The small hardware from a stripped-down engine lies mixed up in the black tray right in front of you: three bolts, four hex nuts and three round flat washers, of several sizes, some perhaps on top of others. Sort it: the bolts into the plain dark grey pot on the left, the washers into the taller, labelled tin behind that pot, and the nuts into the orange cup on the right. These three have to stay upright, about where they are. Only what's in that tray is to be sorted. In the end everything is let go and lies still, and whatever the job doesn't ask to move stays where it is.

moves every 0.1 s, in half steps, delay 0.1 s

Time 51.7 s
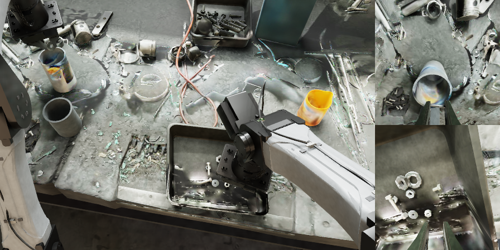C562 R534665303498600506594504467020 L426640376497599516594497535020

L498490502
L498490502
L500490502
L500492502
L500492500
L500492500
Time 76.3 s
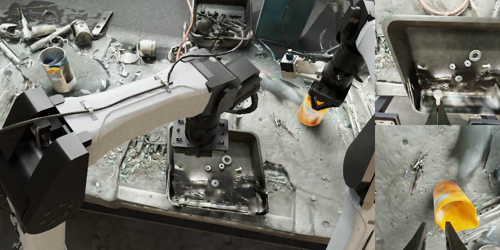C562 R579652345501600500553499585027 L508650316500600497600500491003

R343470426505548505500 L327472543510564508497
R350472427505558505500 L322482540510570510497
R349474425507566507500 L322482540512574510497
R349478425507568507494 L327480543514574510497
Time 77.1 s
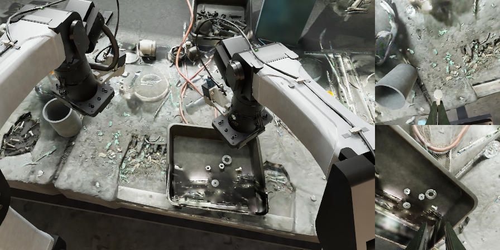C562 R531654321501600499583499555024 L453645336499600504583503445003

R436552461502544510500 L394492522507548505497
R463540478501532508500 L430500517505534503497
R477532484499520506500 L454508517504524501497
R480516490499510506500 L481502510504516499497
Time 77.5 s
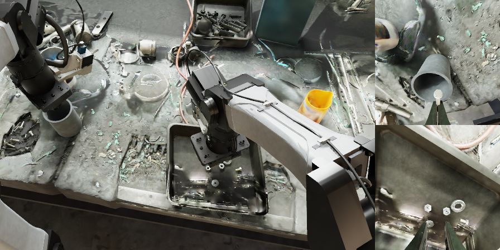C562 R523664316500600501592500539024 L435646339498600507572506431003

R482506489499506506500 L494496503504510499497
R482498491 L502492500504506497497
R482496491 L502492500
R480494494 L502492498
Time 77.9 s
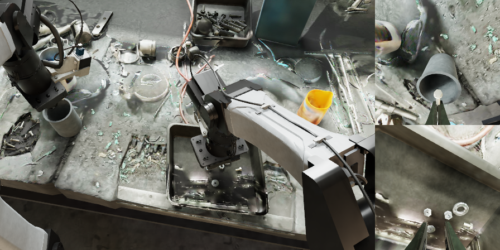C562 R523666315499600501594500535024 L433647340498600507568507427003

R480492494 L502492498
R485492495 L502492498
R489492498 L502492498
R494494499 L502492498
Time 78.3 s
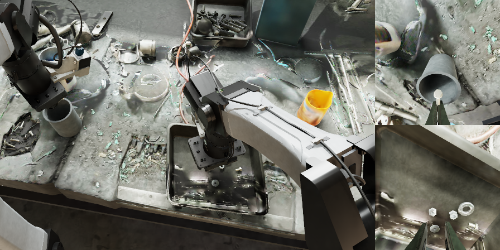C562 R521666314498600500594502535024 L433647340499600507568506427003

R496494501 L502492498
R498494500 L500492498
R500494502 L500494498
R500494502 L500496498
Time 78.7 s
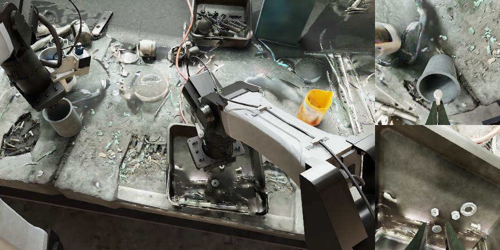C562 R521666314497600500594503535024 L434647340499600508568506427003

R500494502
R500494502
hold
hold
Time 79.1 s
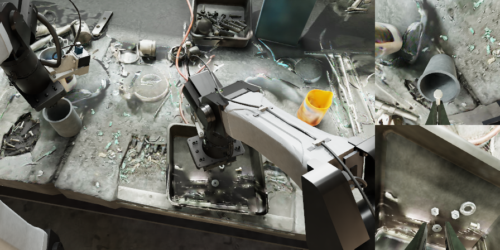C562 R520666314497600501594503535024 L433646340499600509568507427003

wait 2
R500512500498498498500 L498510498496500503497
R498522498494498499500 L498518498494500503497
R498532498491498498500 L498530498490500502497
R498540498491500498500 L498542498486500501497
R498546498489500496500 L496550499482500501497
R499544496489500496500 L498556498480500502497
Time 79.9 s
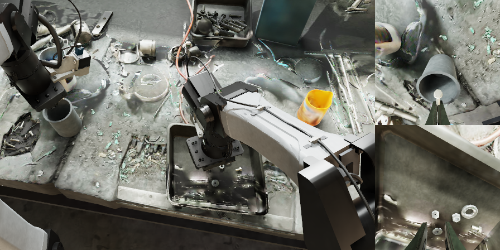C562 R520667315497600500594503535024 L433647340499600508568506427003

R501538496491498496500 L498550498484500501497
R499532496493498497500 L496542501486500501497
R501526496493498497500 L498536498488500502497
R501526494491498496500 L498532498488500502497
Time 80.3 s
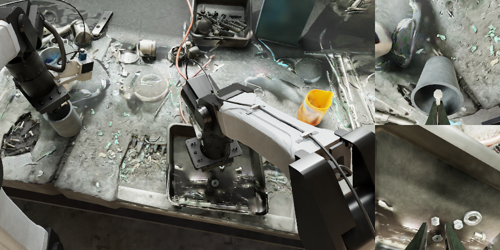C562 R520670315497600499594503535024 L433652340500600501568501426003

R503526493491500496500 L498526498492500501497
R501524494493500497500 L498524498492500501497
R501520494493498497500 L498522498492500501497
R501520494493498497500 L497522496492500501497
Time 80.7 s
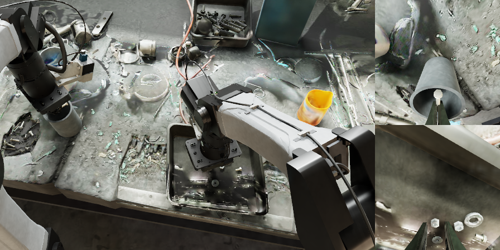C562 R520671315498600498594503535024 L433653340500600501568500426003

R501518496493498497476 L497522496492500501514
R500510498498500498476 L498518498492500501506
R498504498498500500491 L498512498
R498504498498500500491 L498506498
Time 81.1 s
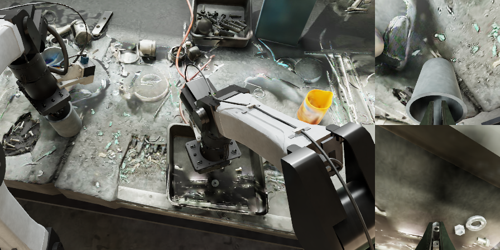C562 R520672314499600496594502535009 L433656340500600497568498426010

R498504498498500500491 L498500500
hold
hold
R498496500500500502491 L498492500502500502500
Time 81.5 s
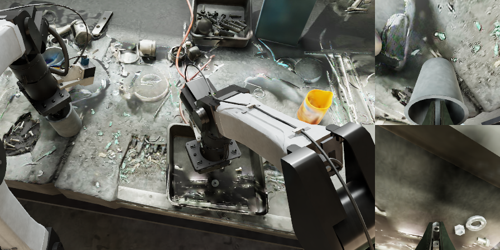C562 R520672314499600496594502535009 L433656340500600497568498426008

R498490500 L500484500506500501500
R498474500505500503491 L500474500509500502500
R498460500507500505491 L500464500513500502500
R501428504509500506491 L500442500521498502500
R503394507509500504491 L500424500527500503500
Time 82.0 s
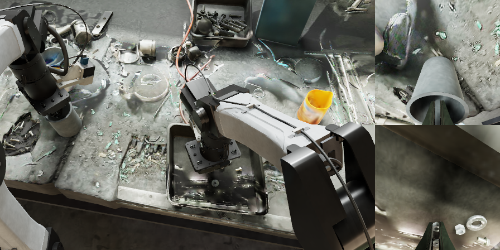C562 R521672313499600494594503535009 L433655340499600499568500426008

R532360541517500505491 L523434502521500502500
R560346568523500506491 L543454504512500500500
R606378586523500504491 L591464509
R638414596523500502491 L626458519504496497500
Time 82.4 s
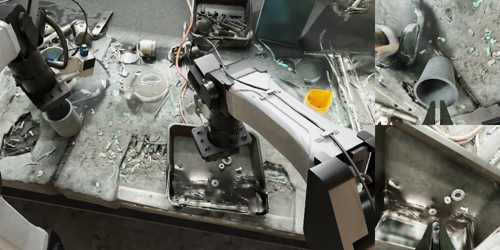C562 R525656316499600494594503534009 L437648340498600506567506426008

R656446593520496496491 L652450530504492497528
R660462590515492493491 L659456535503488495528
R659474588513490491491 L663462532501484496514
R663480585510490490491 L662460530499482496500
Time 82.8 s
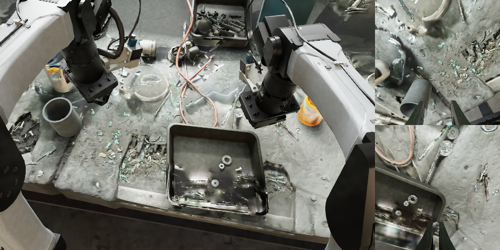C562 R548649332496600501595504531009 L462642344499600505564505423036

R659480578510490490491 L665458532501482496500
R653478575510490488491 L665460534501482494500
R634482562508490488491 L664462530510484486500
R618486553508492488491 L666464530520484478500
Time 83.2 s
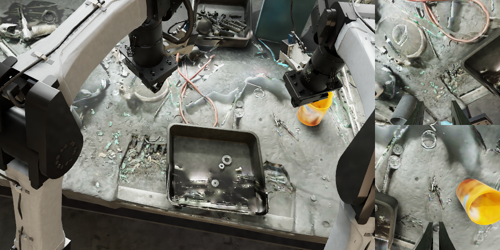C562 R571649346497600504595502533009 L490637349499600503566503425036

R588494536506494491491 L645496491509486484500
R570498523504496491491 L624528458494488491500
R546494508502498491491 L600574426484488499500
R535486502502500491491 L586598408480490502500
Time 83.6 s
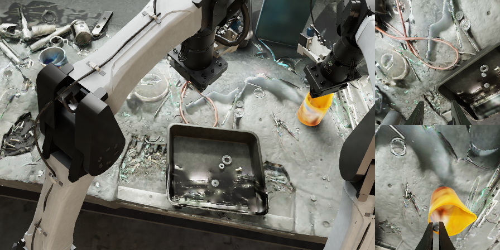C562 R581652352497600505593501535009 L512638347504600508568503427036

R530480498504500491491 L572606395482490501500
R530478498505502493491 L563600392487490498500
R530480496505502493491 L551576405493490495500
R530480496503504493491 L544546418497492494500
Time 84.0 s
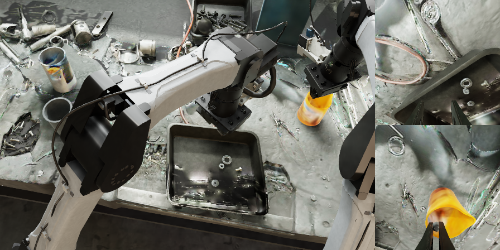C562 R582652353497600505593501537009 L524661332499600500569501428036

R526480497503504493491 L536514442500492492500
R516480501505502493491 L531498458502492489500
R506486501 L522484476502494489500
R502486500 L513472485502496489500
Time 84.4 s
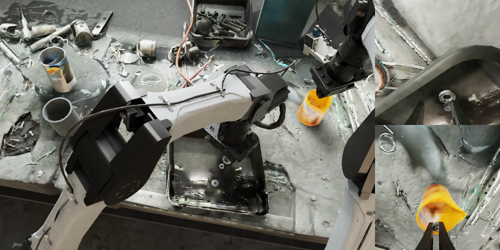C562 R585652352500600505593498536009 L528670323498600499571501429036

R500488498 L513466491502498489500
R498488498 L513466491502498489500
R498488498 L513468493502500489500
R497490496 L513468491502500491500
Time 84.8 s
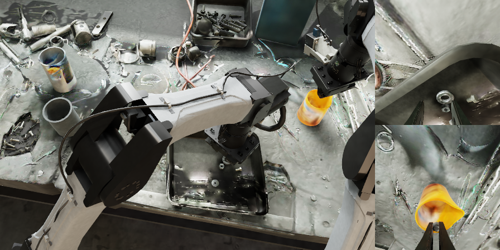C562 R585651352501600505593497536009 L529670323498600499572501430036

R497498496 L511472494500500492500
R497506496 L507484495
R497508496 L504494497
R497508496
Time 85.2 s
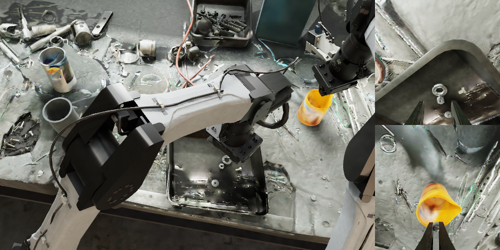C562 R585649352501600507593496536009 L530666322502600500572498431036

R498506498
R498506498
R498504500
R498504500
R498504500
hold
R500514498496500501491 L502510500
R504524497492500500491 L504522497496500501500
R504538497490500500491 L501530496494500503500
R502550502488500500491 L502538498495500505500
